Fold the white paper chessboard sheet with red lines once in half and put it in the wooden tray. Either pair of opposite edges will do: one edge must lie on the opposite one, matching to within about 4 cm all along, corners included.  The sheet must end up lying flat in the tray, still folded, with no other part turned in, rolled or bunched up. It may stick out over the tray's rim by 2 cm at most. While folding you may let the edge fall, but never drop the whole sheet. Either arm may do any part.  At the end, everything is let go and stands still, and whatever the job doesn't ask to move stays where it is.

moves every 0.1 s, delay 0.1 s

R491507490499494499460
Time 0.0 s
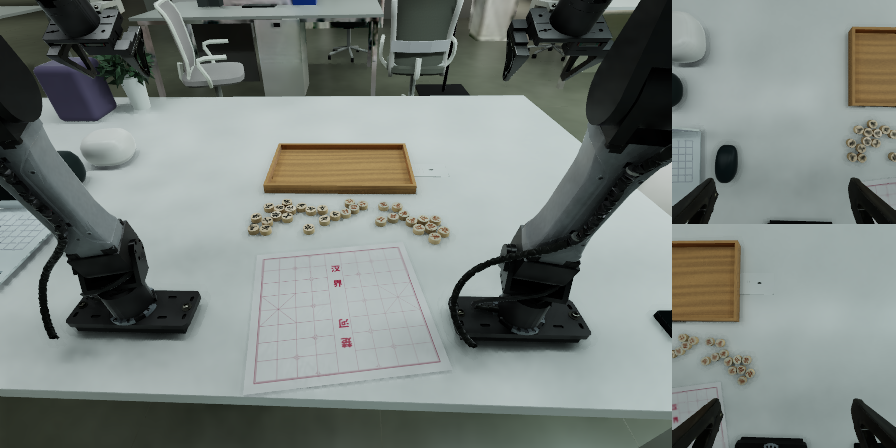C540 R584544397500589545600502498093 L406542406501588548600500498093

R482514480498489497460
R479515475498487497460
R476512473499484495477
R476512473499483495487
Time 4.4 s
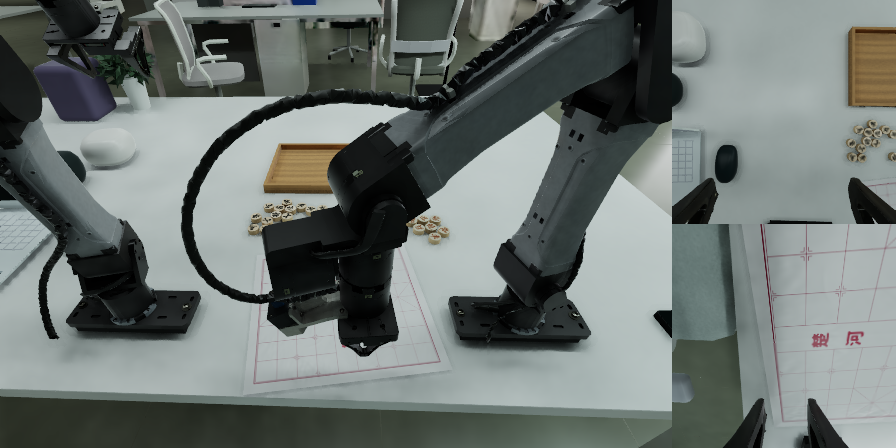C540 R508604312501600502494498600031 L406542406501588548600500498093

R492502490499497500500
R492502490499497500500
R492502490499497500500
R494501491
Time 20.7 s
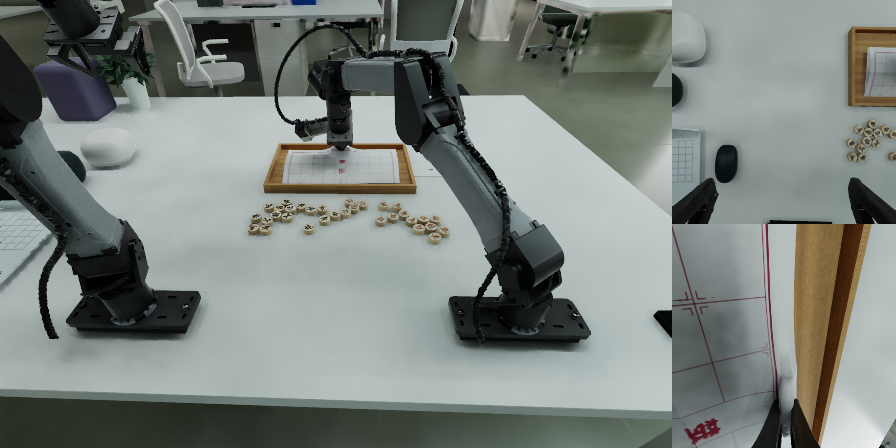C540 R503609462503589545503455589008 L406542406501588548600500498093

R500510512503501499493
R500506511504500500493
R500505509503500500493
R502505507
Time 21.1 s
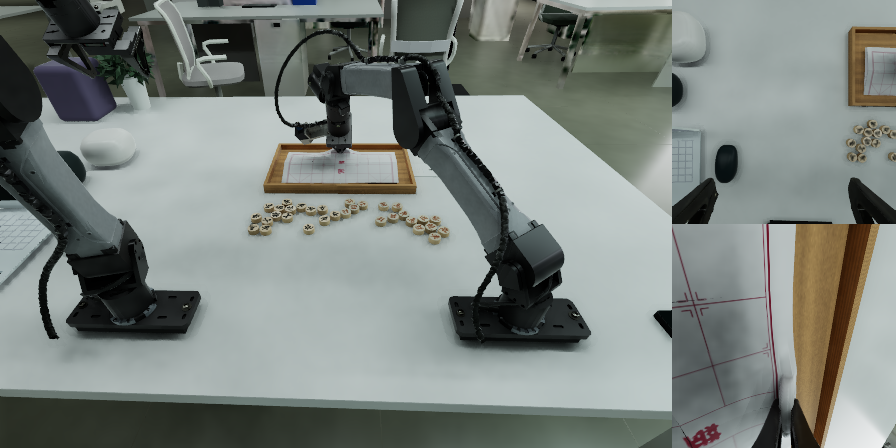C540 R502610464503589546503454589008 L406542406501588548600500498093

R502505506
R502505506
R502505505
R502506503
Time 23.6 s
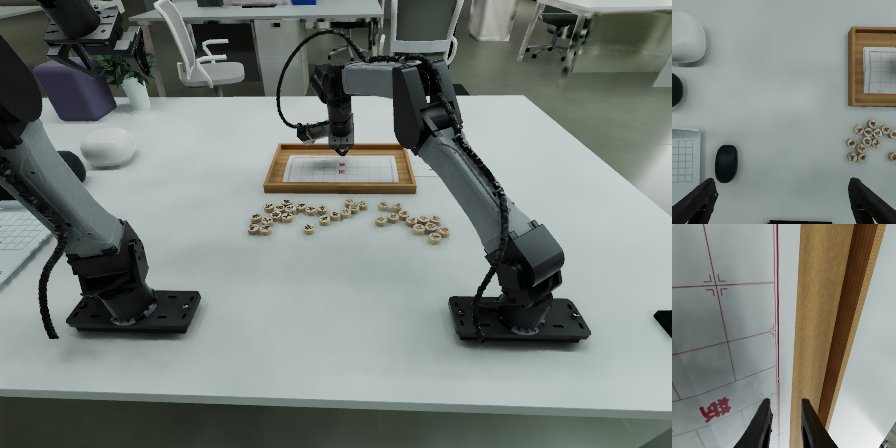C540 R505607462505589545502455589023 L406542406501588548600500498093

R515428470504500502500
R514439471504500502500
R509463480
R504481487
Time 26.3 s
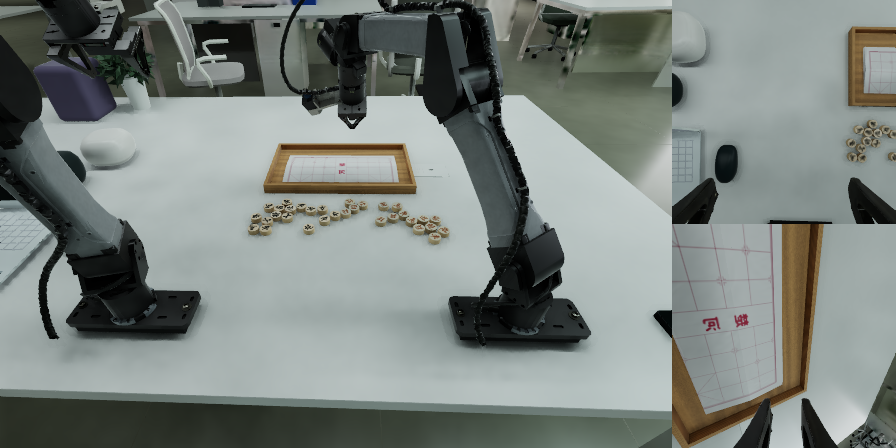C540 R510586452503588548503452588023 L406542406501588548600500498093

done
